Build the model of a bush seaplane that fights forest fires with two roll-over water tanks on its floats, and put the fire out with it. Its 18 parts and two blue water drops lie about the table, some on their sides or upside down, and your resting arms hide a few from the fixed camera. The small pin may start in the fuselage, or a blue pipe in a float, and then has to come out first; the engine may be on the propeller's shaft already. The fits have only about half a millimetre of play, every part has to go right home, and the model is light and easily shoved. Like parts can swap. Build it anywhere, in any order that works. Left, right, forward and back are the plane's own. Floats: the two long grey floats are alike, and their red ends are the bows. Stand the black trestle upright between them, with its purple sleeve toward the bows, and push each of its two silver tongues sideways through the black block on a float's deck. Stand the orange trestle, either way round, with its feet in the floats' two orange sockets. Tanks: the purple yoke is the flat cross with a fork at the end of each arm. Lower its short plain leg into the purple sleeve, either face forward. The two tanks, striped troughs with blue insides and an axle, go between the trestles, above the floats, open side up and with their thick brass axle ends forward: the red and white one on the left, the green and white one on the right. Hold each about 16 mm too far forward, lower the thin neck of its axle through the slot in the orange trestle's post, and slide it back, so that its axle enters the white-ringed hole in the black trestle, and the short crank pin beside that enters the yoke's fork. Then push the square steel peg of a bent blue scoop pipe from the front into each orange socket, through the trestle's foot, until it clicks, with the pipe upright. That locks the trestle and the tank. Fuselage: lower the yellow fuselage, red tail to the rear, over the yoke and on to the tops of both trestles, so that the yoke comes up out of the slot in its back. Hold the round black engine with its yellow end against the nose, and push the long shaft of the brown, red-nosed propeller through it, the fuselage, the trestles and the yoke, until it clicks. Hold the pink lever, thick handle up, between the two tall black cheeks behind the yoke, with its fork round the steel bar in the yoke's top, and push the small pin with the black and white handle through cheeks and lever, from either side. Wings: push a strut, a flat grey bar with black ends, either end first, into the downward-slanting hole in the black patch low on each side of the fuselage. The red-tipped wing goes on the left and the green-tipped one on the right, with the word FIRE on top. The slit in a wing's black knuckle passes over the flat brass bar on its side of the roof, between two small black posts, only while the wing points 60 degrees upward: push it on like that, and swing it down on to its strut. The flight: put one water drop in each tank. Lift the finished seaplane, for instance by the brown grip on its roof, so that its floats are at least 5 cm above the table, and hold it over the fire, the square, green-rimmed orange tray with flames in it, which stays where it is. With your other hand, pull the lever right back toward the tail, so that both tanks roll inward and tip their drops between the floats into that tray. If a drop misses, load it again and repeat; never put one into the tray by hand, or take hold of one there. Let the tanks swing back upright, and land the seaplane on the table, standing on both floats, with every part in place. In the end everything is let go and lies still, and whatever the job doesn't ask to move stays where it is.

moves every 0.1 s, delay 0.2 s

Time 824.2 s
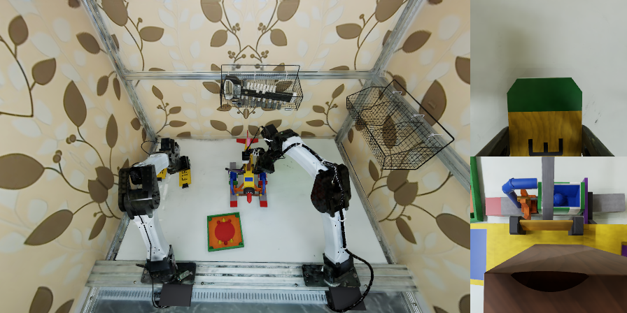C550 R521684382455589500502501600009 L431702403514587548596477514062

R496499499 L517437496531500492490
R497499499 L518436494531500492490
R497499499 L519435493532499492490
R497499499 L518437492531499493490
R497499499 L518435491531499492490
